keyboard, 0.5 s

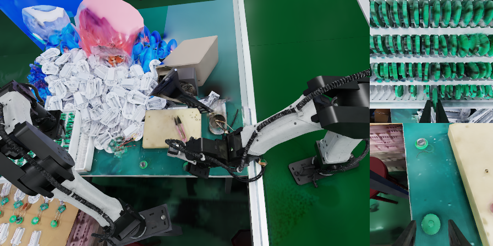R -104 717 221, -66 74 13, 22 1 98, 41. L -538 646 320, -13 99 0, -6 -1 100, 7. Camera 755, -14 88 46, 99 15 0

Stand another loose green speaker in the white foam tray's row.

R> a1 s1 L> f5 w4 i1 l1 x4
